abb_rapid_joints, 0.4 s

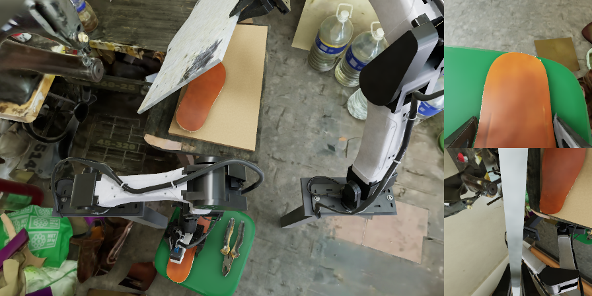R joints 26 116 126 -87 -45 47, 318 -24 280, -16 72 -68, -33 -68 -65, 9. L joints -89 168 51 11 46 111, -118 135 -251, -72 17 -67, 23 97 0, 83. Camera -117 2 716, 34 1 -94, 0 -100 -1
T_ROB_R: MoveAbsJ [25.6,115.8,125.9,-86.7,-45.1,47.1], vmax, fine, tool0;
T_ROB_R: g_MoveTo 8.7;
T_ROB_L: MoveAbsJ [-89.3,168.0,51.1,11.4,46.3,110.8], vmax, fine, tool0;
T_ROB_L: g_MoveTo 82.8;

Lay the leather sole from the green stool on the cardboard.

T_ROB_R: MoveAbsJ [26.3,117.2,127.1,-85.3,-47.9,48.4], vmax, fine, tool0;
T_ROB_R: g_MoveTo 0.0;
T_ROB_L: MoveAbsJ [-89.3,166.5,50.1,10.5,46.1,110.9], vmax, fine, tool0;
T_ROB_L: g_MoveTo 41.8;
